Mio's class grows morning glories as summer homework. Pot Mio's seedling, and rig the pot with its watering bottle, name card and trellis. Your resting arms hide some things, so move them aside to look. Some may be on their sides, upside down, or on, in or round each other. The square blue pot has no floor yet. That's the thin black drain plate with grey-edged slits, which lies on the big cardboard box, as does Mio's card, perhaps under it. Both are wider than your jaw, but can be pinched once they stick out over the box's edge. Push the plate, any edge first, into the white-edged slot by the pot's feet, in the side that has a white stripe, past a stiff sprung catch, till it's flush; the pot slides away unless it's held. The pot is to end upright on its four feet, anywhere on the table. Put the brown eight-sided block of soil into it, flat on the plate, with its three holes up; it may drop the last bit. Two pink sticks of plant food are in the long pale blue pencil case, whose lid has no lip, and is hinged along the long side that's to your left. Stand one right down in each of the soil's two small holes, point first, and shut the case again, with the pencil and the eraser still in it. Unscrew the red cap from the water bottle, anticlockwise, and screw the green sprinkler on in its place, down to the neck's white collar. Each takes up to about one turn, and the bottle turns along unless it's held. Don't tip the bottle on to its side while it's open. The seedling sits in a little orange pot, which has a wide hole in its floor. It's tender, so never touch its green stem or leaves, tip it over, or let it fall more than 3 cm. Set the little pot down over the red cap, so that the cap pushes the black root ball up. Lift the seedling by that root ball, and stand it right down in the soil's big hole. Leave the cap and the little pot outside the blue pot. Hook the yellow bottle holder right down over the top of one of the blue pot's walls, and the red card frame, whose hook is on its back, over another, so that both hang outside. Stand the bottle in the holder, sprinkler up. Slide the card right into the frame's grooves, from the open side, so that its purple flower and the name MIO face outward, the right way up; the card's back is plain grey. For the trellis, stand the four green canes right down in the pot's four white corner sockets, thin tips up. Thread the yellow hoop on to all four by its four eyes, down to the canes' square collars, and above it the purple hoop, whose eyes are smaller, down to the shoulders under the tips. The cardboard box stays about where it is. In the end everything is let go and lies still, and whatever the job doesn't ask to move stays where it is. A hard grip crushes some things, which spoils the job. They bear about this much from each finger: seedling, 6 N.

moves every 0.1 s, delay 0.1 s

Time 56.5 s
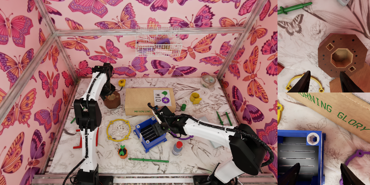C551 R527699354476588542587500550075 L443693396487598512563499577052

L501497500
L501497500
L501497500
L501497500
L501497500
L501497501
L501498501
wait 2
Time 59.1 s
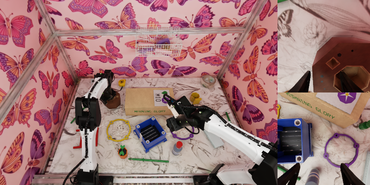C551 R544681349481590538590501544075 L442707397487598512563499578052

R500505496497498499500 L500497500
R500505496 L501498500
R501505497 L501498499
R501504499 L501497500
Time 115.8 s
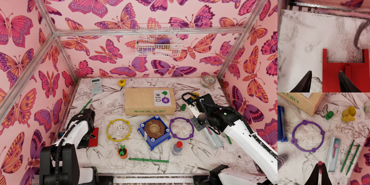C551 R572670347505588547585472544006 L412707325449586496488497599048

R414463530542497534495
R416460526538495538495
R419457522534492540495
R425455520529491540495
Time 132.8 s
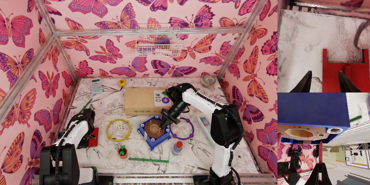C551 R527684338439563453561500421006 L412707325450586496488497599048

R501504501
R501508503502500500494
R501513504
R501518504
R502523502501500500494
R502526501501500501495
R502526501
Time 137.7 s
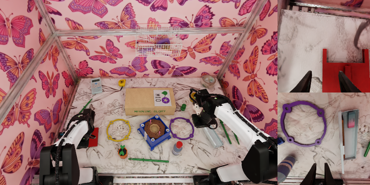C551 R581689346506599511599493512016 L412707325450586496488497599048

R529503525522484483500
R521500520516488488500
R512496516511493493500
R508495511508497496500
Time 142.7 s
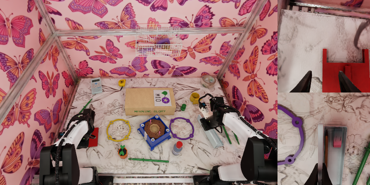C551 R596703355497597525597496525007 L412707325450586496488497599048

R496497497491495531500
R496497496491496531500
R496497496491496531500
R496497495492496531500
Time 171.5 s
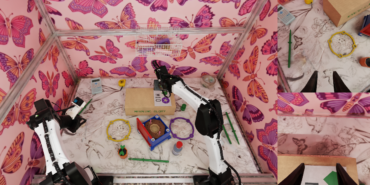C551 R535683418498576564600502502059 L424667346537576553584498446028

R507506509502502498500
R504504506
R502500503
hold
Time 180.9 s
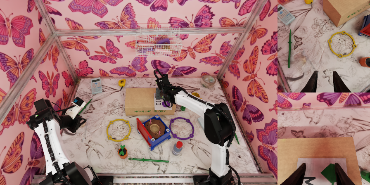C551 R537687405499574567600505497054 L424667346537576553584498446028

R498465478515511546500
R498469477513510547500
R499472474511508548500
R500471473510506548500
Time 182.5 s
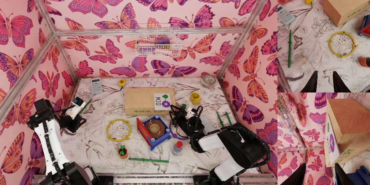C551 R545688371454510588501599490054 L424667346537576553584498446028

R499509493499497501500
R500505493499497500500
R500506493499497499500
R500507493499497499500
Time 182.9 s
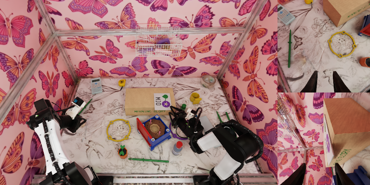C551 R545690372454509588499599489054 L424667346537576553584498446028

R500507493499497499500
R500507493499497499500
R500507493499497499500
R499506494499497499500
R498503496
R499500498
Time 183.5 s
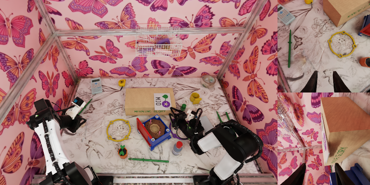C551 R545691370452510587499599488054 L424667346537576553584498446028

hold
hold
hold
hold
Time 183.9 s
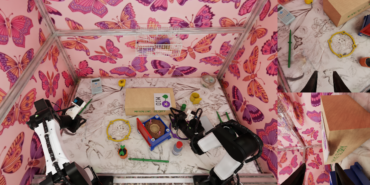C551 R545691370451510586499599488054 L424667346537576553584498446028

R498501504
R495501508
R490502516
R485499524
R485496524
R488496519
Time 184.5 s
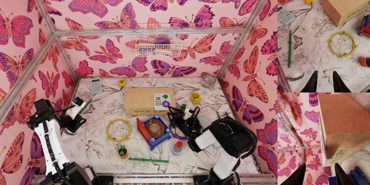C551 R543693374451511586500599487054 L424667346537576553584498446028

R493497511
R495499507
R497501504
R497501504
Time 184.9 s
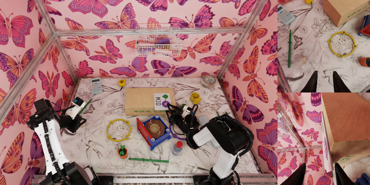C551 R541692377451509587499599489054 L424667346537576553584498446028

R497501504
R497501504
R497501503
R498501501
hold
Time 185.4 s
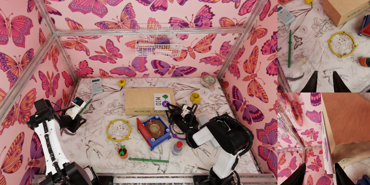C551 R541692378451510586499599488054 L424667346537576553584498446028

hold
hold
hold
hold
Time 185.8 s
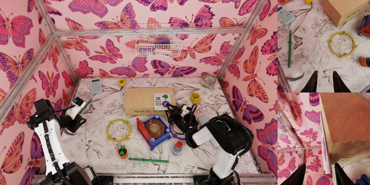C551 R540693378451511587500599487054 L424667346537576553584498446028

hold
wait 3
R500499500501500500460
R500499500501500500460
R500498500501500500465
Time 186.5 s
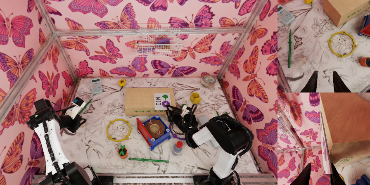C551 R540693378451511587500599488025 L424667346537576553584498446028

R500499500501500501485
R500499500
hold
hold
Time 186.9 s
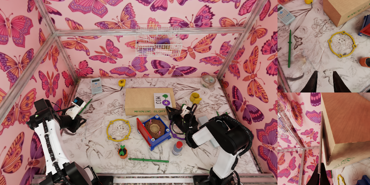C551 R540692378451510587500599489002 L424667346537576553584498446028

hold
hold
hold
hold
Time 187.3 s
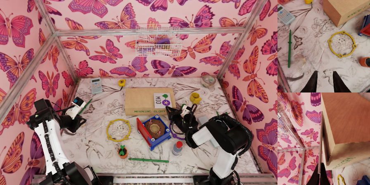C551 R540692378451510587500599489002 L424667346537576553584498446028

hold
R500498499497500499498
R500496499496500498498
R501497488489498493498
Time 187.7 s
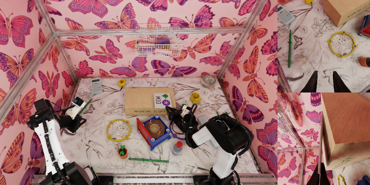C551 R540692378451510587500599488002 L424667346537576553584498446028

R501499478484497488498
R502497466482495484498
R503502458481494481498
R505506455481494478498
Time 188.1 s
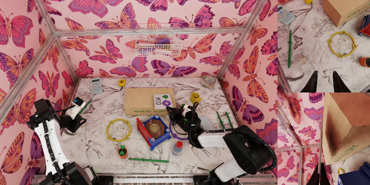C551 R540685372449520584506598480002 L424667346537576553584498446028

R507506455482493476498
R508500454485493473498
R510495453487492471498
R512492449490491467498
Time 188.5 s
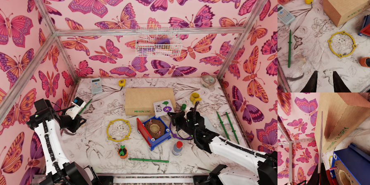C551 R539679358448538576524592470002 L424667346537576553584498446028

R517490446493491464498
R519487446498491461498
R521483447502491460498
R522479450508490460498
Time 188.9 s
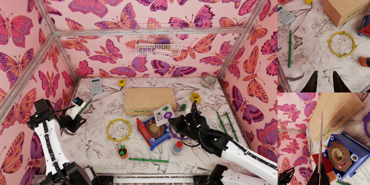C551 R537669343450553569551582474002 L424667346537576553584498446028

R524476454512490460498
R526473456517490461498
R526471459521490463498
R526470461526489464498
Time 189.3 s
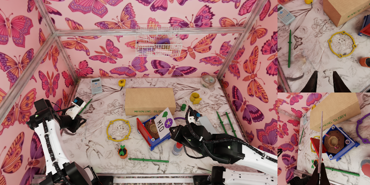C551 R536659328454559566574566492002 L424667346537576553584498446028

R525469465529489466498
R523469467533487469498
R520470469536486472498
R517484472534486477498
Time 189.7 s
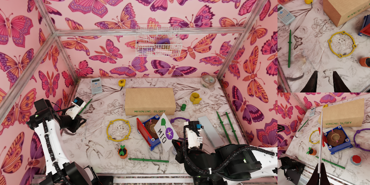C551 R533647308451554569587540530002 L424667346537576553584498446028

R514496474531487482498
R509521483521492488498
R504540488512495493498
R505553500507500495498
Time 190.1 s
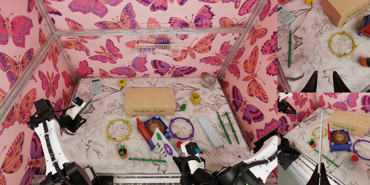C551 R531649294445548569582517554002 L424667346537576553584498446028

R502554503503502497498
R502553504501502498498
R502554504500501497498
R502556504500501496498
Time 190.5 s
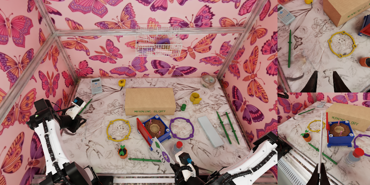C551 R531668293447549569583512555002 L424667346537576553584498446028

R502557504500501495498
R502547506502501494498
R504537508503501493498
R501519513503501495498
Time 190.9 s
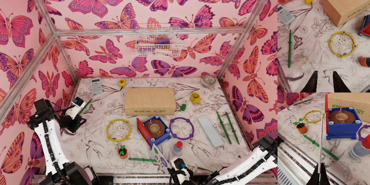C551 R531685293449552569583510554002 L424667346537576553584498446028

R499508518503501496498
R504503518505500494498
R510502515506499491498
R512503510506499490498
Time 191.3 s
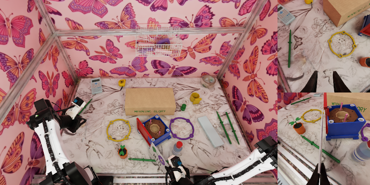C551 R529689296450552569584510553002 L424667346537576553584498446028

R513504509506500491498
R513504509505501492498
R513504509505501492498
R513504509505501492498
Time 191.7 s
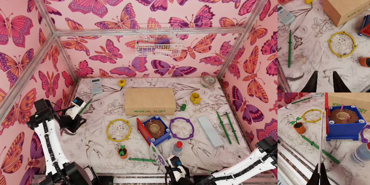C551 R529689296450552569583509554002 L424667346537576553584498446028

R513504509505501492498
R512504508505501493498
R510503507504501495498
R507501505503501497498
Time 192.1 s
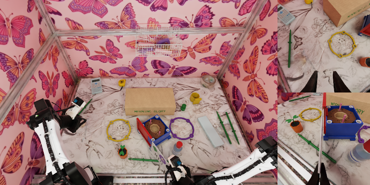C551 R531689297452553570584503554002 L424667346537576553584498446028

R503499504
R501498502
R499498501
R499498501
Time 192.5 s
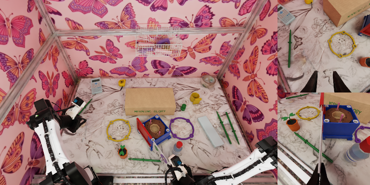C551 R532690298454553571584500554002 L424667346537576553584498446028

R499498501
R499498500
R499498500
hold
hold
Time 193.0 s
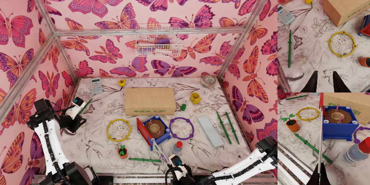C551 R532690298454552572584500554002 L424667346537576553584498446028

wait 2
R497499500
R495499500499499501498
R492498502498499502498
R489498504
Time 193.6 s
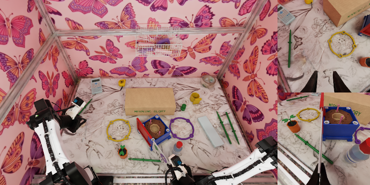C551 R532689298453552572584501554002 L424667346537576553584498446028

R492500504499499500498
R495503503500499497498
R497504500499498497498
R499505500499498497498
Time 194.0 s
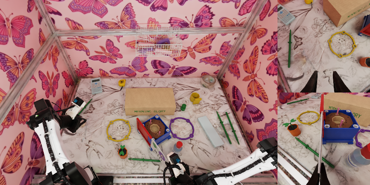C551 R530688300453550573585502553002 L424667346537576553584498446028

R499505498498498498498
R499505498498499498498
R499504498498499498498
R499504498498499498498
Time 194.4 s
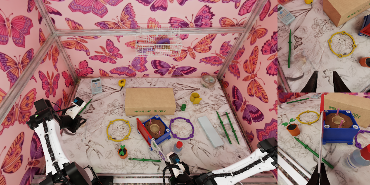C551 R530688301454550573585501553002 L424667346537576553584498446028

R499504498
R499504498
R499503498
R499502498
hold
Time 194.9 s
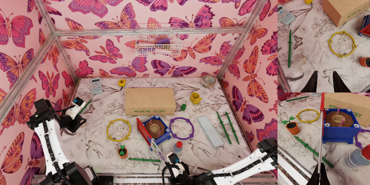C551 R530689300454552572584500554002 L424667346537576553584498446028

hold
hold
R499498500
R499498500
hold
R499498500
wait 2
R499498500
R498498500
R497498501499500502498
R496498502
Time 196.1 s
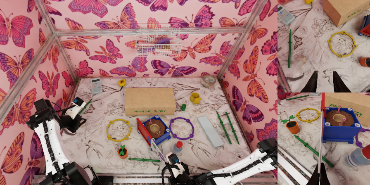C551 R530689300454553572584500554002 L424667346537576553584498446028

R495498504
R494499504
R494499504
R495500504
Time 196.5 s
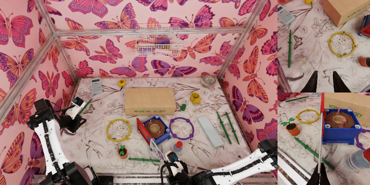C551 R528689302454552572585501553002 L424667346537576553584498446028

R496501504
R497501504
R499501503
R501502503501499499498
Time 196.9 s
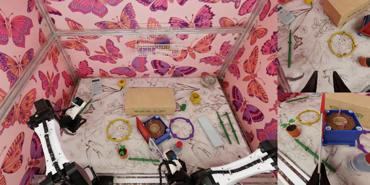C551 R527689303454553572585501553002 L424667346537576553584498446028

R502502502
R502502502
R502503501
R502503501
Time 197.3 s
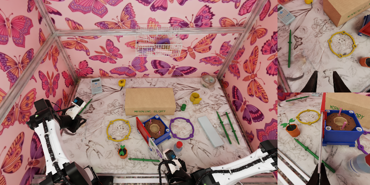C551 R527688303454553571584500554002 L424667346537576553584498446028

R502503501
R502502501
R502502501
R502502501
R502501501
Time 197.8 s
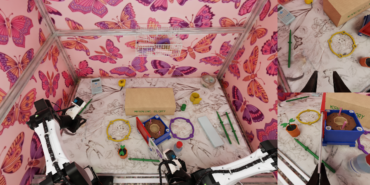C551 R527689303454553571584501554002 L424667346537576553584498446028

hold
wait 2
R500500502
R499500502
R498500503501501501498
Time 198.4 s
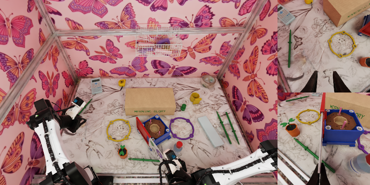C551 R527689304454553571584501554002 L424667346537576553584498446028

R497500504
R496501505502501502498
R494501506502502502498
R494501506502502502498
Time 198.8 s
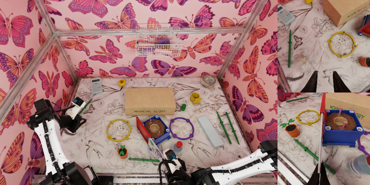C551 R527690304453552572584501554002 L424667346537576553584498446028

R494501506502502501498
R497501506502502500498
R498501505
R499500504
